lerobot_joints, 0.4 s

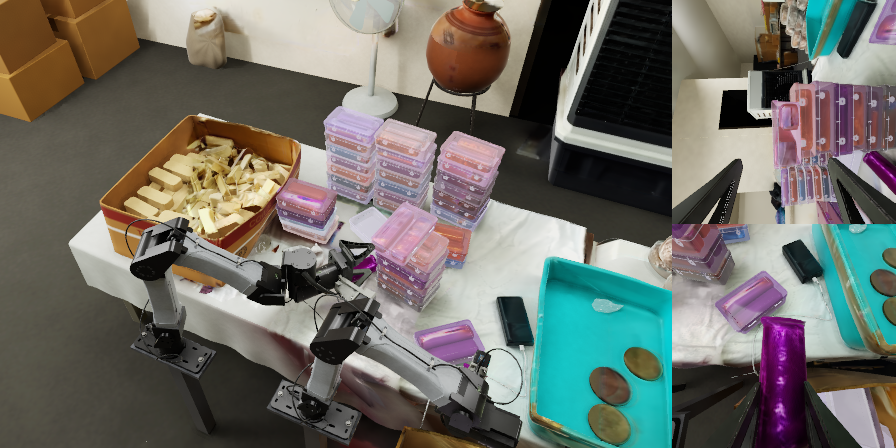R joints -91 98 76 -66 -41 -88, 104 -513 144, 65 -2 -76, -5 -100 -1, 42. L joints -66 95 57 35 -30 90, 271 -218 272, 80 -60 -5, -3 4 -100, 88. Camera -462 -466 1200, 63 28 -72, 41 -91 0
{"right_j1.pos": -91.0, "right_j2.pos": 98.3, "right_j3.pos": 75.5, "right_j4.pos": -66.4, "right_j5.pos": -40.8, "right_j6.pos": -87.7, "right_grip.pos": 46, "left_j1.pos": -66.5, "left_j2.pos": 94.7, "left_j3.pos": 56.6, "left_j4.pos": 35.1, "left_j5.pos": -29.7, "left_j6.pos": 89.6, "left_grip.pos": 95}

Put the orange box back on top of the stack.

{"right_j1.pos": -91.0, "right_j2.pos": 98.3, "right_j3.pos": 75.5, "right_j4.pos": -66.4, "right_j5.pos": -40.8, "right_j6.pos": -87.7, "right_grip.pos": 39, "left_j1.pos": -64.5, "left_j2.pos": 98.0, "left_j3.pos": 58.1, "left_j4.pos": 39.0, "left_j5.pos": -31.7, "left_j6.pos": 90.3, "left_grip.pos": 95}
